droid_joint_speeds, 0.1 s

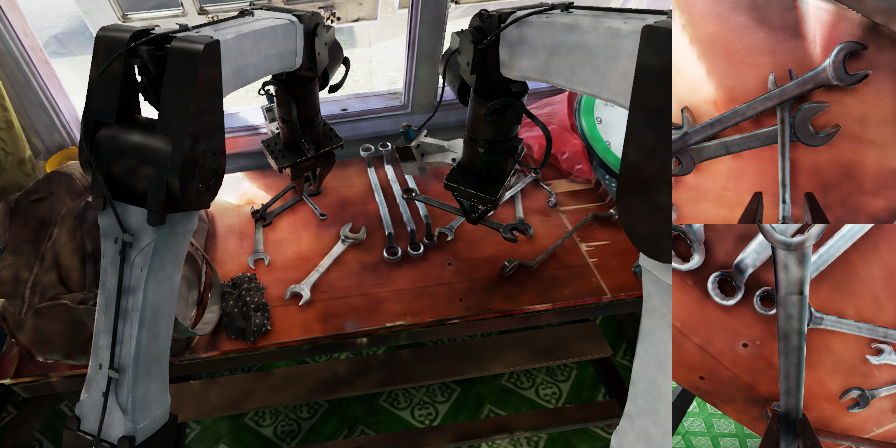R joints 17 114 92 -70 2 -45, 357 -125 78, -1 -4 -100, 88 -48 1, 11. L joints -15 131 112 -71 -1 -49, 432 114 48, 1 2 -100, 55 -83 -1, 25. Camera -80 0 553, 65 9 -75, 9 -100 -5

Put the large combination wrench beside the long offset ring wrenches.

[0.18, -0.11, -0.24, 0.13, -0.02, -0.47, 1.00, 0.00, 0.00, 0.00, 0.00, 0.00, 0.00, 0.72]
